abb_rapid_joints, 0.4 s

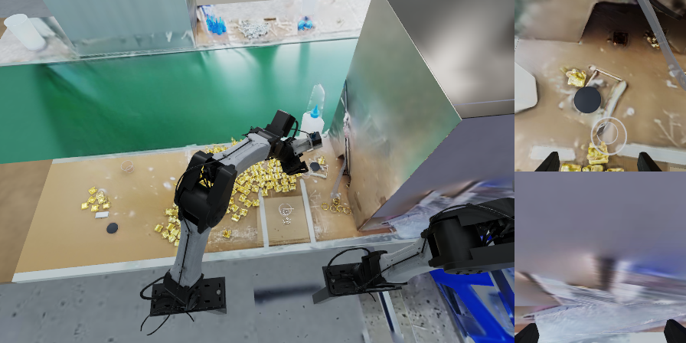R joints -98 94 80 -86 -56 -104, 105 -531 224, 84 -2 -55, 0 -100 3, 95. L joints -38 124 93 -29 28 38, 366 -134 79, 8 -64 -76, -99 -11 0, 61. Camera -93 47 840, 50 -3 -87, -10 -100 -2
T_ROB_R: MoveAbsJ [-97.6,94.1,80.4,-85.7,-56.0,-103.6], vmax, fine, tool0;
T_ROB_R: g_MoveTo 94.6;
T_ROB_L: MoveAbsJ [-37.9,123.9,93.5,-28.7,27.6,37.8], vmax, fine, tool0;
T_ROB_L: g_MoveTo 61.3;

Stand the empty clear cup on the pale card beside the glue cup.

T_ROB_L: MoveAbsJ [-37.7,126.9,97.3,-31.8,30.9,41.4], vmax, fine, tool0;
T_ROB_L: g_MoveTo 61.5;
